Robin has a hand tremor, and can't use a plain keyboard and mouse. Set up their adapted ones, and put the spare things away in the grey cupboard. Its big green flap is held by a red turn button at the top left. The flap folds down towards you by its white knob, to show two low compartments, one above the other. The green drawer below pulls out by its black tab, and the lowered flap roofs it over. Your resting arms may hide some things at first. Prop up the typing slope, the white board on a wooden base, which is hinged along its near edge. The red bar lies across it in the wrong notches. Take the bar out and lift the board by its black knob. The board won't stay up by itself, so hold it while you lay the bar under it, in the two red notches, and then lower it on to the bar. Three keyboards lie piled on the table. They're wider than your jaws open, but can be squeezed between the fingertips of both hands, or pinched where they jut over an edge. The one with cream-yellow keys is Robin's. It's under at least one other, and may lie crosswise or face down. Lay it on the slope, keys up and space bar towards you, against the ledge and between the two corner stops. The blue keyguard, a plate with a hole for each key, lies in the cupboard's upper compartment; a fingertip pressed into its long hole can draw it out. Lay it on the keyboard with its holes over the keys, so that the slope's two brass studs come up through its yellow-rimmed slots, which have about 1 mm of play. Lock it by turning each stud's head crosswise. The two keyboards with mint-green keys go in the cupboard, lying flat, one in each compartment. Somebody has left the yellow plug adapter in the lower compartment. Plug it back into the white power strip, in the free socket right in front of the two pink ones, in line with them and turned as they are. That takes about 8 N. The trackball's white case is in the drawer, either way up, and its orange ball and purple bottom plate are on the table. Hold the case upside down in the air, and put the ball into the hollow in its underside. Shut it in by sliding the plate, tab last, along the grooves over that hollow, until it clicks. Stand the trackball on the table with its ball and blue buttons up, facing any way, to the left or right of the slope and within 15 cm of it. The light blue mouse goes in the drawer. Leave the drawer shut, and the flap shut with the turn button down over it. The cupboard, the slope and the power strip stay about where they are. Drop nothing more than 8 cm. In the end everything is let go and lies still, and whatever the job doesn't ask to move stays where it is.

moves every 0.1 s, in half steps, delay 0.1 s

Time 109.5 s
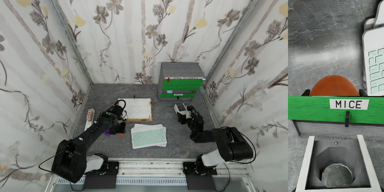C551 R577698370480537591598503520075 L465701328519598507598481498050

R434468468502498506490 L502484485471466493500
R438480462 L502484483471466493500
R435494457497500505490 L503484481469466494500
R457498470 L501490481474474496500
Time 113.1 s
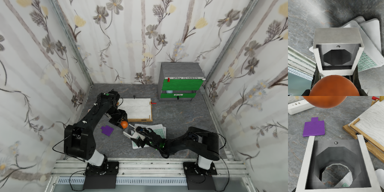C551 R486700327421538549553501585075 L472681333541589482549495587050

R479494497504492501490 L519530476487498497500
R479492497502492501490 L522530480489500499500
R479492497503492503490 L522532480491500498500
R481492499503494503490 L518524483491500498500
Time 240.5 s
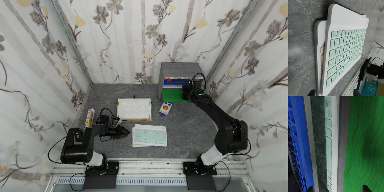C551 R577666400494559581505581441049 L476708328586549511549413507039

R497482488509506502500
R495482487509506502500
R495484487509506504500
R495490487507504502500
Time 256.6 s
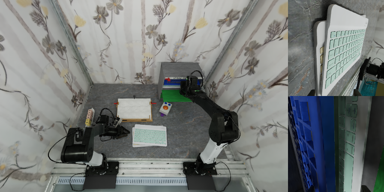C551 R577668414497553584502585447047 L476708329586549511548413507039

R499504498
hold
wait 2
R500506494
R499510490
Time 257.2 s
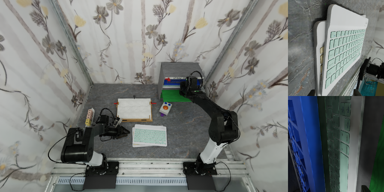C551 R577669414496554584501584446047 L476708329586549511548413507039

R499510482
R499512473
R499512463494500500500
R501512456491500498500
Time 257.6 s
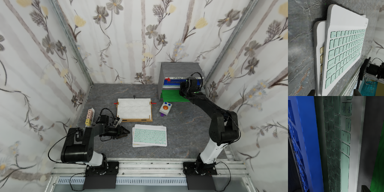C551 R577669413496551586501586449047 L476708329586549511548413507039

R500512454491500498500
R500512454491500498500
R501514463491500498500
R499512465491500498500
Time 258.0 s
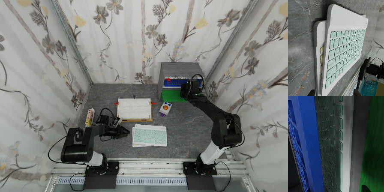C551 R577669409496551586501586449048 L476708329586549511548413507039

R499512465491500498500
R499512463491500498500
R498512461491500498500
R497512464491500498500
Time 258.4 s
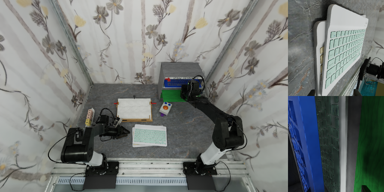C551 R578669406496551586501586449048 L476708329586549511548413507039

R496510462491500498500
R496510468491500498500
R495510472491500498500
R494510479491500498500
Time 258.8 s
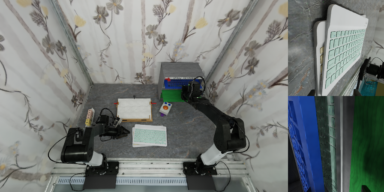C551 R578669404496551586501586449048 L476708329586549511548413507039

R494510479491500498500
R494510479491500498500
R495512481491500498500
R497510488493500498500
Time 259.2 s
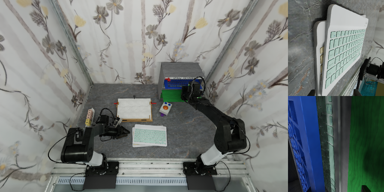C551 R578669403496553585501585447048 L476708329586549511548413507039

R498508494
hold
R503496503
R503494505
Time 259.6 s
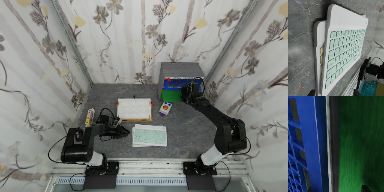C551 R577671401496556583502583444048 L476708329586549511548413507039

R502490506
R502490506
R502490506
R502492506
R502490506
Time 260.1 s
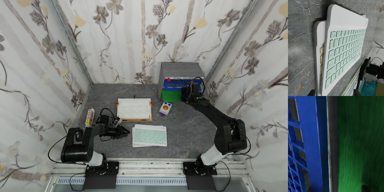C551 R577671401496556583502583444048 L476708329586549511548413507039

R502492506
R501494504
R501496504
hold
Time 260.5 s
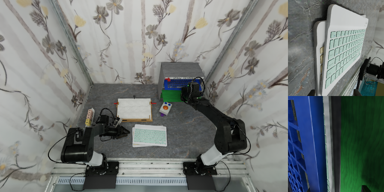C551 R577670401497555584502584445048 L476708329586549511548413507039

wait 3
R500490500502500501500
R500478500504500501500
R500468500506500500500
R500460500509500502500
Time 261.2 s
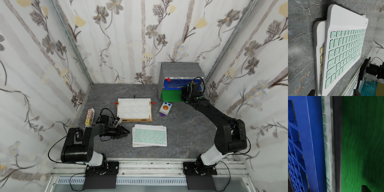C551 R577670401497555584502584445048 L476708329586549511548413507039

R501454504517500502500
R502452506525502502500
R503458510535502501500
R501466512543504499500
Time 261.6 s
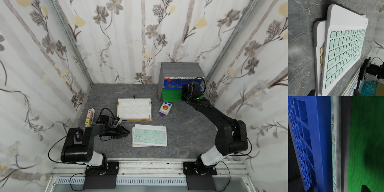C551 R577668402497550586501586450048 L476708329586549511548413507039

R501466518549504499500
R498454523556504500500
R498452525558504501500
R496454526560502501500
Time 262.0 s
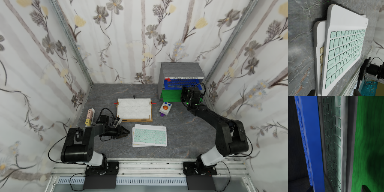C551 R578668403499535594501594465048 L476708329586549511548413507039

R495462526558502501500
R493464522556502502500
R491464515546502502487
R492462508535500501487
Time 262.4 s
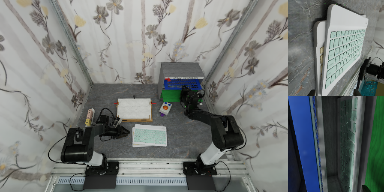C551 R579668406501514599500599486045 L476708329586549511548413507039

R492466502525498500492
R494478500515498500500
R494492500508498500500
R494500500
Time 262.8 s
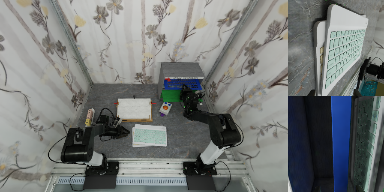C551 R579663407502503600500600497035 L476708329586549511548413507039

R492502500
R492504500
R494504500
R496502501
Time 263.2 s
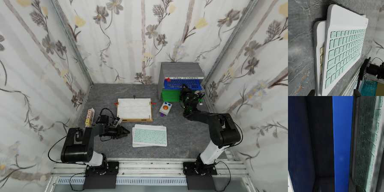C551 R578663407502501600500600499035 L476708329586549511548413507039

hold
hold
hold
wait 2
R499498504500500500487
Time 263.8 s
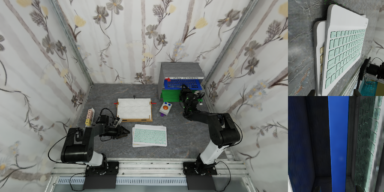C551 R578664407501501600500600499035 L476708329586549511548413507039

R500498506500500500487
R500498506500500500470
R500496506500500500477
R499496504500500500492
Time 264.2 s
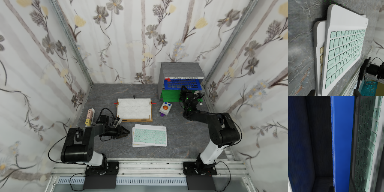C551 R578663407502500600500600500007 L476708329586549511548413507039

R499502504498500499494
R499502504498500499494
R499502504498500499494
R500494500
R499486496
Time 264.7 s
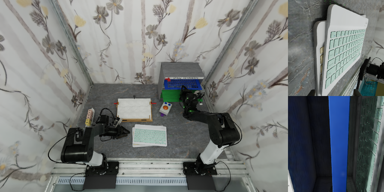C551 R578663407502500600500600500007 L476708329586549511548413507039

R500486467
R502486437
R503488410
R505488400
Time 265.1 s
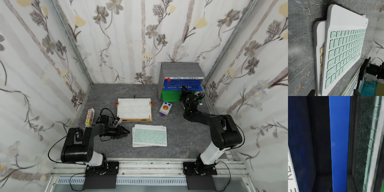C551 R578663403501501600500600499007 L476708329586549511548413507039

R508488403
R508486403
R508486405
R508486405
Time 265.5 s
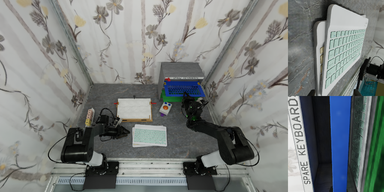C551 R578662387500503600500600497007 L476708329586549511548413507039

R514498428
R522508449
R530524480505504503494
R534524495507502504494
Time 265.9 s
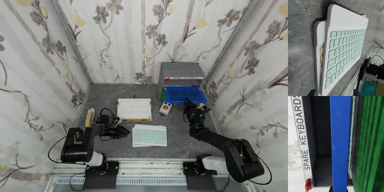C551 R578667376500507600502600493007 L476708329586549511548413507039

R535514505514500505494
R529504507518496506494
R518488506520494507494
R513488501518494506494
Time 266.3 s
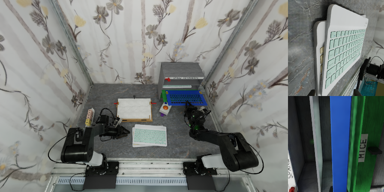C551 R583674378500509600502600491007 L476708329586549511548413507039

R512490497516496504494
R511492495513498503494
R511494495511500503494
R509498494511500501494
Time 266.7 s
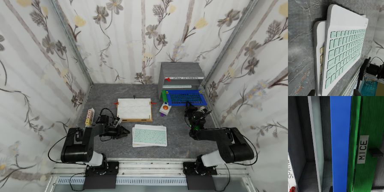C551 R584676379498505600501600495007 L476708329586549511548413507039

R509502494509500502494
R511506493507502502494
R510504491
R510502491
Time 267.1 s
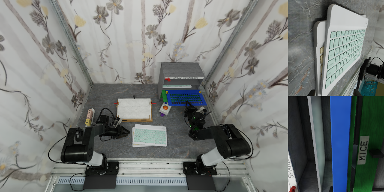C551 R584677379498502600501600498007 L476708329586549511548413507039

R510500491
R510500491
R508500492
R510500491
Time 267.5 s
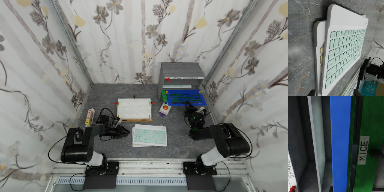C551 R584677379498502600501600498007 L476708329586549511548413507039

R508500492
R507500494
R503498497
hold
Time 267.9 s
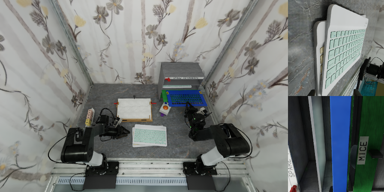C551 R585677378498501600500600499007 L476708329586549511548413507039

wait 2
R502504499
R502508499
R502508499500500500534
R502508501500500500534
R501506502500500500525
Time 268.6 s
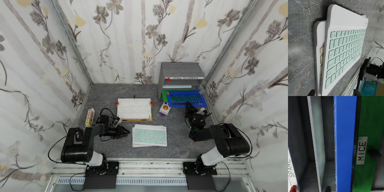C551 R585678378498502600500600498027 L476708329586549511548413507039

R497500503
R497498503
R497498503
R495498503
R497498503
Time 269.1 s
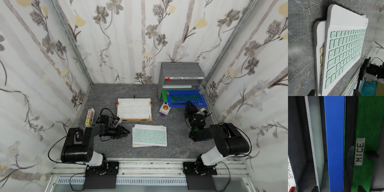C551 R586679378499502600500600498039 L476708329586549511548413507039

R496496501
R498496501
R496496501
hold
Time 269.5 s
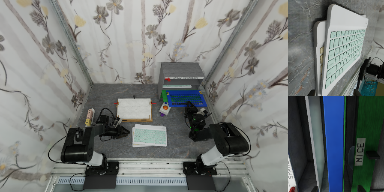C551 R586678378499501600500600499039 L476708329586549511548413507039

hold
R500498494
R499498488
R498502469
R497504451
R498496436
R497486433
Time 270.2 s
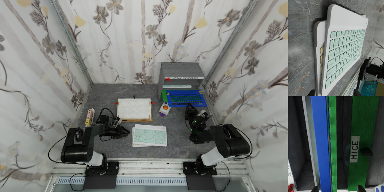C551 R586680374498504600500600496039 L476708329586549511548413507039

R498484445501496496500
R499494459494494491500
R493514467483486484500
R485536465472480479500
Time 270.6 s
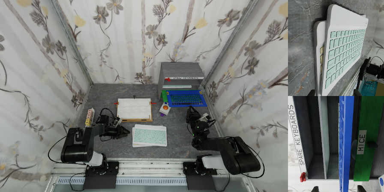C551 R585674365496499600502600501039 L476708329586549511548413507039

R475556459462472473500
R463568454454466469500
R456580452450462466500
R454586452447460464500
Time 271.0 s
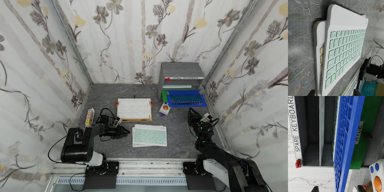C551 R583675360486508599512599494039 L476708329586549511548413507039

R451578455447460464500
R451568455452458465500
R450560453453458465494
R451558449456458466494
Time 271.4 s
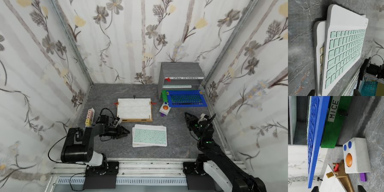C551 R577683355473531591530593477038 L476708329586549511548413507039

R451554447458458466493
R453548446460458467500
R455544448462460467494
R455542448464460466500
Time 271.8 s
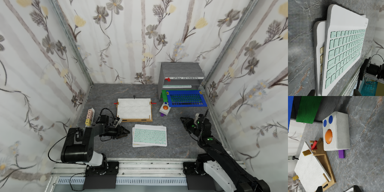C551 R570689349463552577549581469030 L476708329586549511548413507039

R457542447464460466495
R462540450464462466500
R467536453466464465495
R469534452468464465500
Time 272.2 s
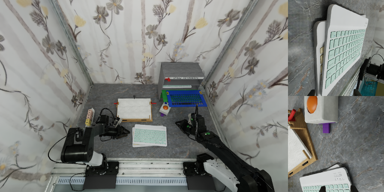C551 R562695343457570557567567468024 L476708329586549511548413507039

R471534454468466465500
R473536453468466465500
R474536455468466465500
R476536457468466465500
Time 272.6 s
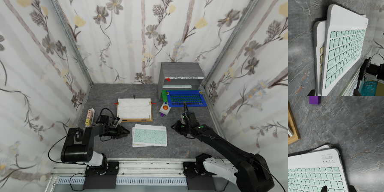C551 R555700338460584537581551472022 L476708329586549511548413507039

R479534458468468465500
R484530463473470468500
R491522465476476473500
R496518470481480476500
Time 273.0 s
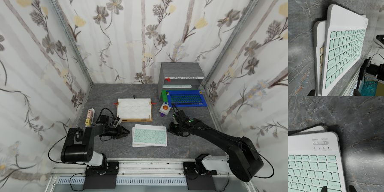C551 R549706334467593518591536481022 L476708329586549511548413507039

R499514473482482478500
R500512475484484479500
R500512477485486481500
R503512479487486483500
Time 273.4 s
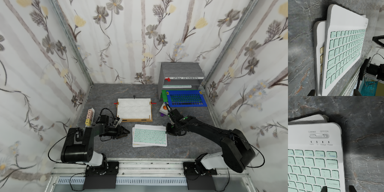C551 R547709332473596509595528486022 L476708329586549511548413507039

R503512481485486483500
R503510481487488483500
R504504482490490486500
R508500483493494489500
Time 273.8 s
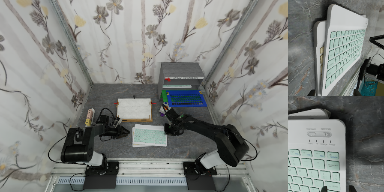C551 R545711331478597503597522491022 L476708329586549511548413507039

R512498484494496491500
R513498486494496491500
R513498486494498491500
R511496487494498491500
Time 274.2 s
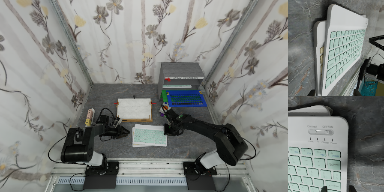C551 R545711330478598502597522492022 L476708329586549511548413507039

R510498489496498493500
R508500490497498495500
R504502493
R503500495
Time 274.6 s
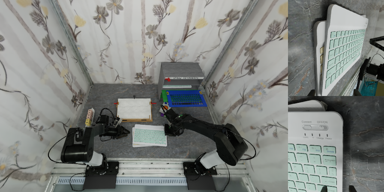C551 R546711329481598500598519492022 L476708329586549511548413507039

hold
hold
hold
hold
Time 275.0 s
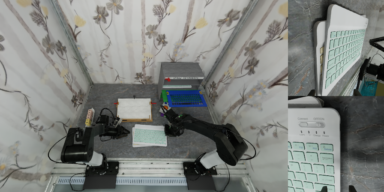C551 R547711329482598499598518492022 L476708329586549511548413507039

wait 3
R497508503 L506510500501500496500
R497516503 L513520501502502491500
R497524503 L519530501501502487500
R499530498 L521530501502502483500
R503536495 L526520504506502482500
